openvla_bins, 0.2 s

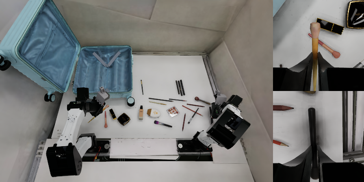R 505 165 993, 7 9 99, 99 10 -8, 11. L -224 124 933, 42 7 90, 70 61 -38, 9. Camera 965, 0 -51 -86

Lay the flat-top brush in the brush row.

121 113 115 128 129 129 0 152 119 117 128 125 124 0
